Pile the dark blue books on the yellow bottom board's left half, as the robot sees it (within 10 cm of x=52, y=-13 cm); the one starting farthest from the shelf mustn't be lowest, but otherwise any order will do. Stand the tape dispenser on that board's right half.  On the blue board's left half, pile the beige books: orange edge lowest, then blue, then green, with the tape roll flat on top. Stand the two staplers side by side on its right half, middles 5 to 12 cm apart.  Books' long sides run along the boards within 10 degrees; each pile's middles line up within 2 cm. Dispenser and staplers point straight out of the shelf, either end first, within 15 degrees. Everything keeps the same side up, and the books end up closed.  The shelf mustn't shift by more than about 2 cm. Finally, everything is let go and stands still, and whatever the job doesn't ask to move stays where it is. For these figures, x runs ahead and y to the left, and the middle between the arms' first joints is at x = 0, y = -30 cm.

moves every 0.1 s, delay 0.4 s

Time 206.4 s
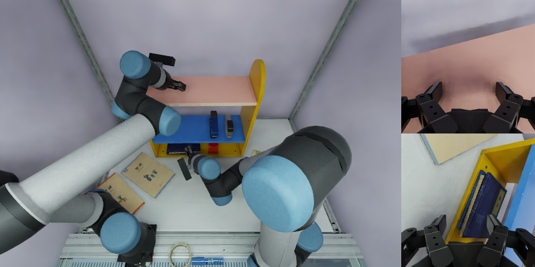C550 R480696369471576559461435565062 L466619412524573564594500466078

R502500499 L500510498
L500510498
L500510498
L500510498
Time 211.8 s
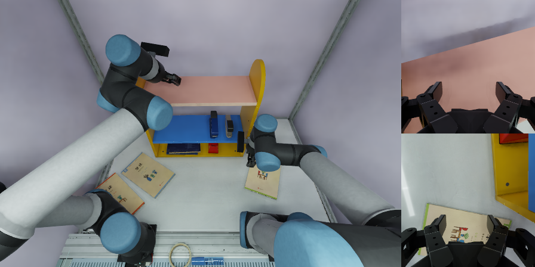C550 R552692365500599511514490598062 L461605406522574563594501466078

L444418468500499505500
L458440474500499503500
L473463482
L485481489
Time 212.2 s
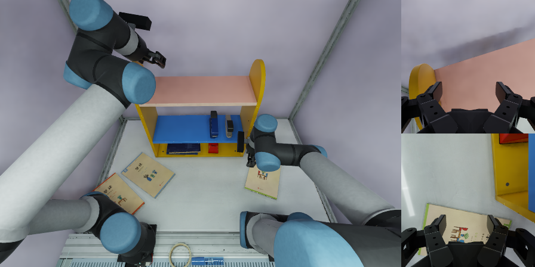C550 R552692365500599511514490598062 L447581403518575563594505467078

L492491495
L496496497
L497498499
hold
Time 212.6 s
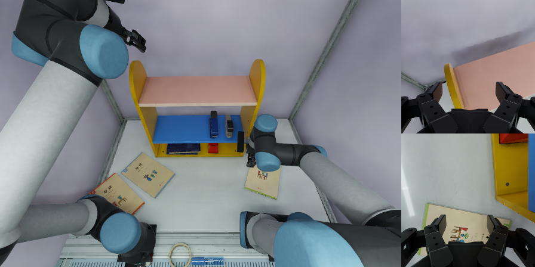C550 R552692365500599511514490598062 L438567397516576564594507468078

hold
hold
hold
hold
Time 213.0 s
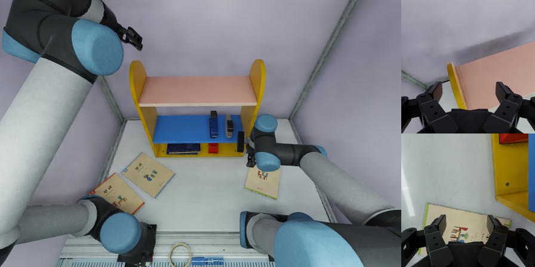C550 R552692365500599511514490598062 L437566396516576564594507468078

L492509498499496498500
L468530492495486492500
L438558481490472483500
L410587467486458475500
L422576469488463478500
L416588458487457474500
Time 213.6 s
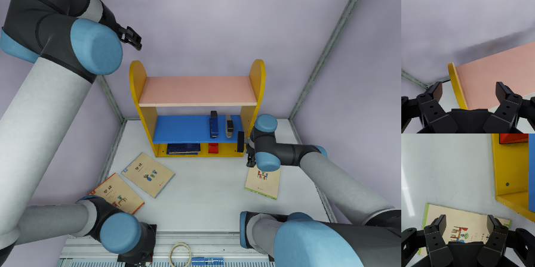C550 R552692365500599511514490598062 L435567396515576564595506469078

L422587453488457474500
L434577456489462477500
L453557466492472483500
L471537477495482489500
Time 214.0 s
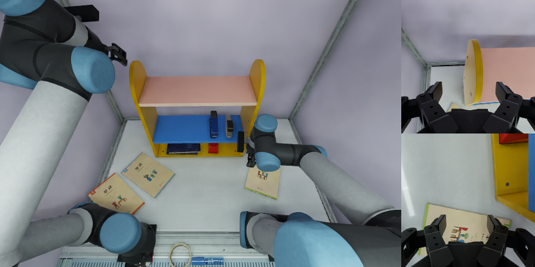C550 R552692365500599511514490598062 L417584390511580560599487499078

L485521487497490494500
L493512494499495497500
L497507497
L499504499
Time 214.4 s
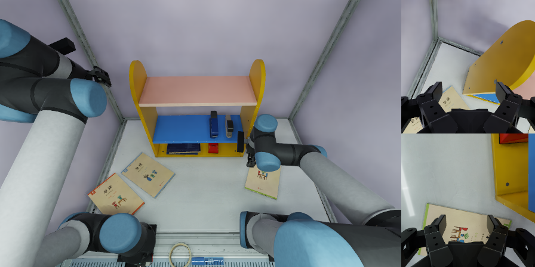C550 R552692365500599511514490598062 L402601380508583556591471529078

L500503500
hold
hold
hold
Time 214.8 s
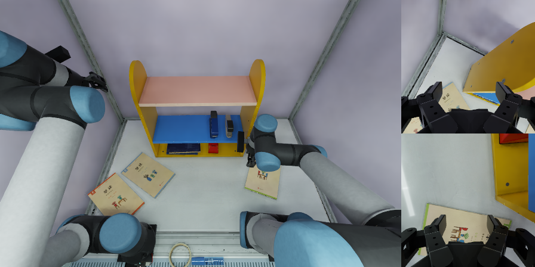C550 R552692365500599511514490598062 L400603378508583555589469533078

hold
L498514507497499500500
L492553523491493498500
L483611539483485497500
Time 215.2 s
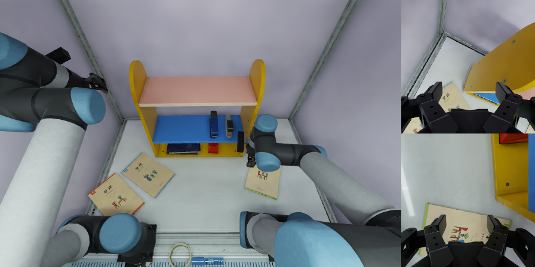C550 R552692365500599511514490598062 L400604379508583555589469533078

L483605536484485497500
L474656535477478496500
L479625523482482497500
L471669509475476497500
L477632501481481498500
L483599497485486499500
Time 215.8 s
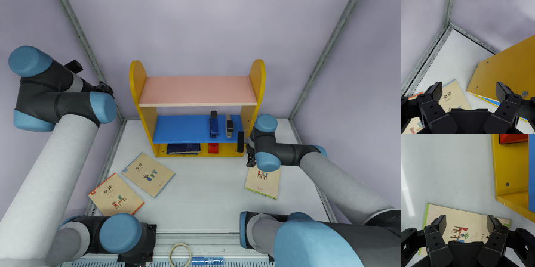C550 R552692365500599511514490598062 L397626387505589546584472546078

L478627479481481499500
L483598481485486500500
L478631461480480500500
L483602465484484500500
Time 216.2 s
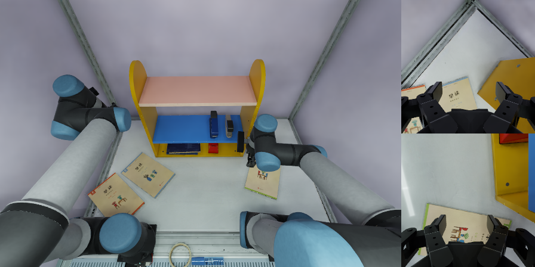C550 R552692365500599511514490598062 L391660390500595530575480563078

L482609452482482500500
L485591453485485501500
L489567463489489501500
L493544474493493501500
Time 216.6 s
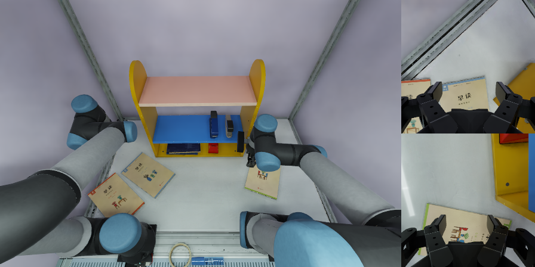C550 R552692365500599510514490598062 L387687385498599516565489575078

L496524485496496500500
L498512492498498500500
L498506496
L499503498
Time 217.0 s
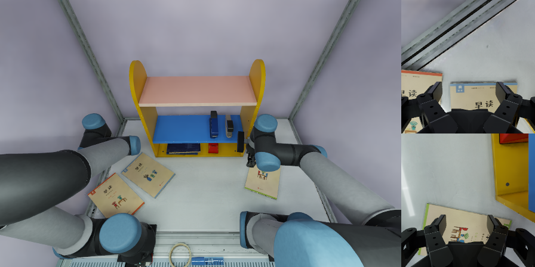C550 R552692365500599510514490598062 L384706375496600505556498583078

L499502499
hold
hold
hold
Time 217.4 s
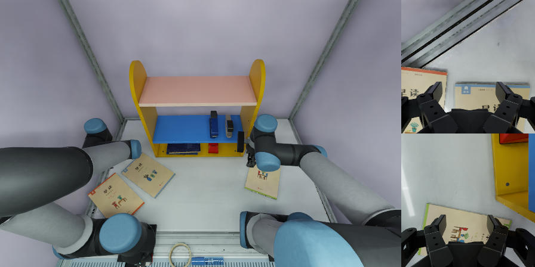C550 R552692365500599510514490598062 L383709373496600503555500584078

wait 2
L500504501500500500460
L501508501500500500460
L501512501500500500460
L501514500
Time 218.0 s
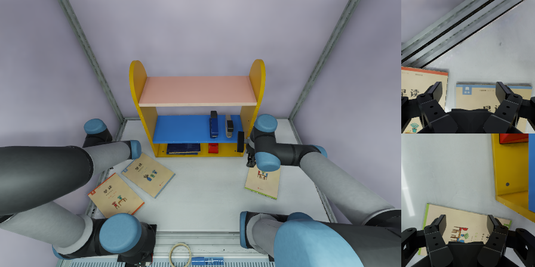C550 R552692365500599510514490598062 L383710373496600503555500584078

L501515500500500500466
L501515500500500500480
L501514500500500500493
L501512500500500500493
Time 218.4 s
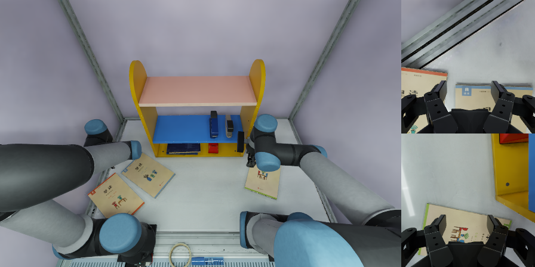C550 R552692365500599510514490598062 L383712373496600503554500584051

L501511500
L501510500
L501508500
L501505500
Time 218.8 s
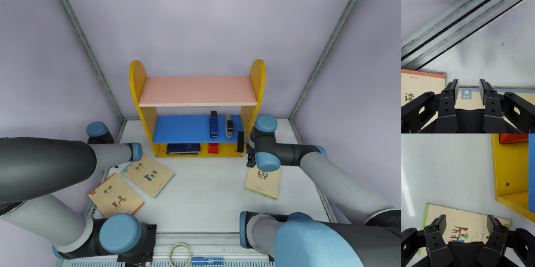C550 R552692365500599510514490598062 L383715373496600503554500584031

L501503500
L501503500
L502504500
L502505500
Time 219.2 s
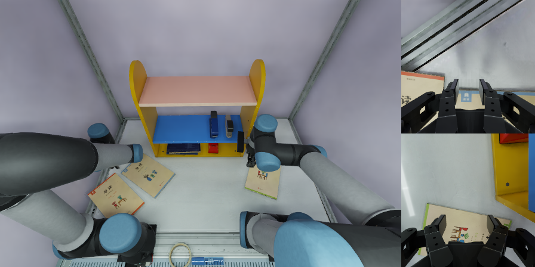C550 R552692365500599510514490598062 L383717373496600503554500584031

L501506500
L501506500
L501505500
L501505500
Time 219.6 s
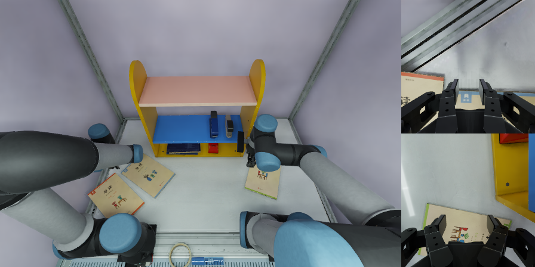C550 R552692365500599510514490598062 L383718373496600503554500584031

L501505500
L501504500
L501504500
L500504500
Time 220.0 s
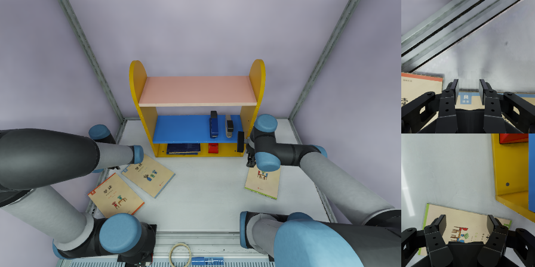C550 R552692365500599510514490598062 L383719373496600503554500584031

L500504500
L500504500
L500505499
L500505499
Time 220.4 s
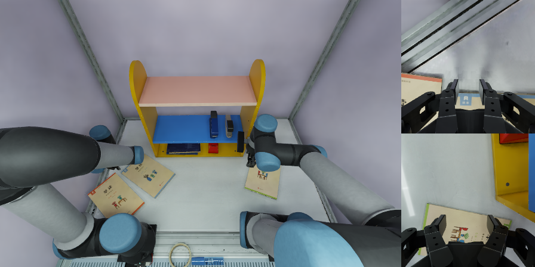C550 R552692365500599510514490598062 L383720373496600503554500584031

L500504499
L500502500
L500501500
hold
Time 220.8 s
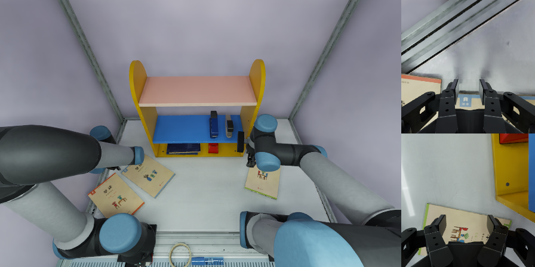C550 R552692365500599510514490598062 L383721373496600503554500584031

hold
hold
L500500500
L500501500
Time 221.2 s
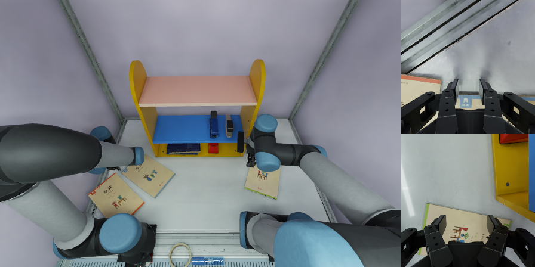C550 R552692365500599510514490598062 L383722373496600503554500584031

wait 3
L500501500
hold
hold
L500501500
hold
L501501500
hold
L500501500
hold
L500501500
hold
hold
L500501500
hold
hold
L500501500
hold
hold
L500501500
hold
L500501500
hold
L500501500
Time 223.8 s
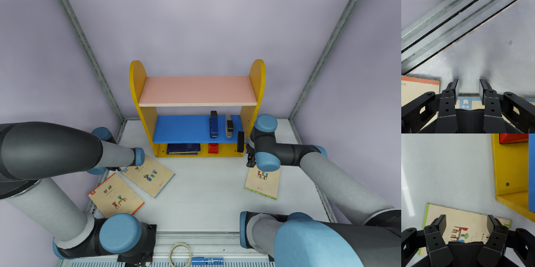C550 R552692365500599510514490598062 L383723373496600503554500584031

L500500500
hold
L500499500
L500498499
L500497499
L500496499
L500497499
L500497500
L503496499
L505496497
L509496493500499500500
L511497488500498500500
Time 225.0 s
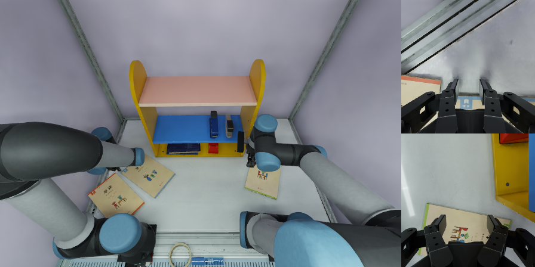C550 R552692365500599510514490598062 L383723373496600503554500584031

L513498485500497500500
L514498483500495500500
L515499482500494500500
L515499482500493500500
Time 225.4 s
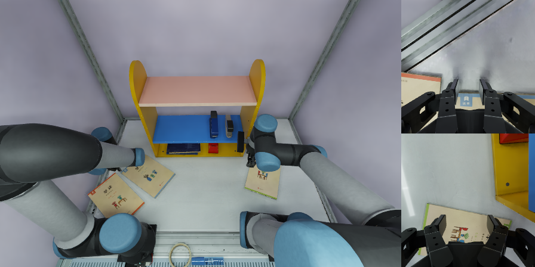C550 R552692365500599510514490598062 L385722372496600503554500584031

L515499481500492500500
L515499481500492500500
L516499481500492500500
L516499482500492500500
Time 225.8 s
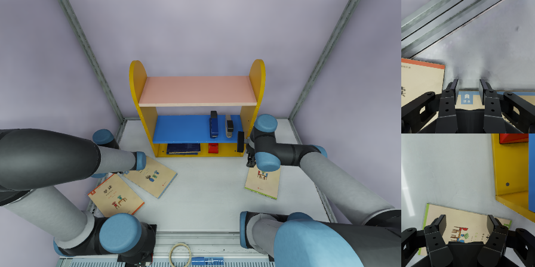C550 R552692365500599510514490598062 L388722367496600502550500586031

L517499482501492500500
L517499482501492500500
L517499483501492500500
L518499483500492500500
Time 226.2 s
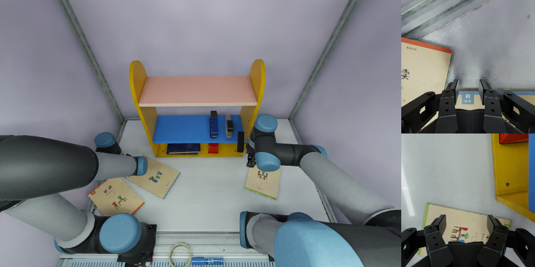C550 R552692365500599510514490598062 L392722363496600502545500590031

L518499484500492500500
L519500485500492500500
L520500486500492500500
L520500486500493500500
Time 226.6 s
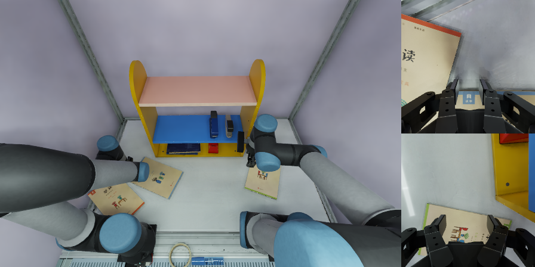C550 R552692365500599510514490598062 L396722358495600502538500592031

L521500487500493500500
L521499488500493500500
L521499488500493500500
L522499489500494500500
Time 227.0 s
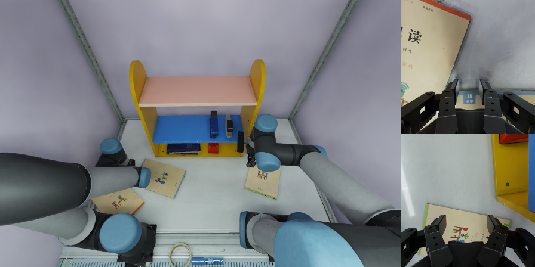C550 R552692365500599510514490598062 L400722355495600501532500595031

L522500490500494500500
L522500491500494500500
L523500492500494500500
L524500493500494500500
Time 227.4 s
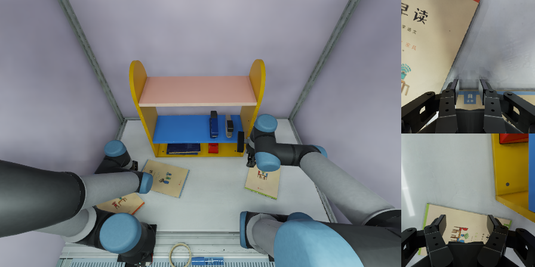C550 R552692365500599510514490598062 L405722352495600501526500596031

L524500493500495500500
L524499494500495500500
L524499495500495500500
L524499496500495500500
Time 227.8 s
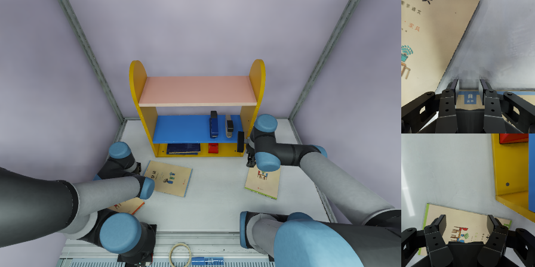C550 R552692365500599510514490598062 L411722350495600501522500598031

L524500497500495500500
L525500498500496500500
L525500498500496500500
L525500499500496500500
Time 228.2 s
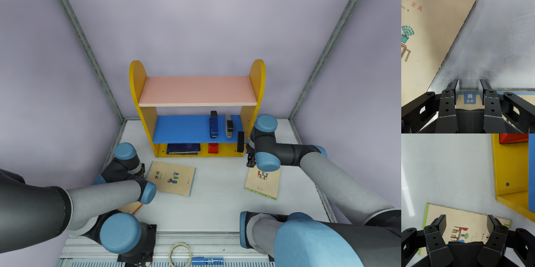C550 R552692365500599510514490598062 L416722348495600501517500598031

L525500499500496500500
L525500500500496500500
L525499501500496500500
L525499501500496500500
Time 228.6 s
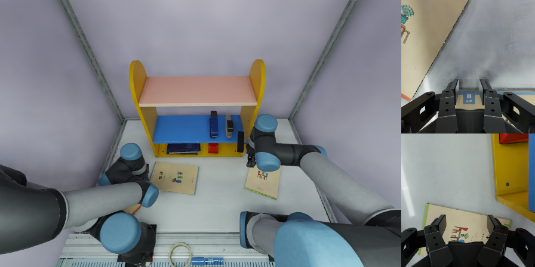C550 R552692365500599510514490598062 L422722348495600500514500599031

L525499502500496500500
L525499502500497500500
L526499503501497500500
L526499503501497500500
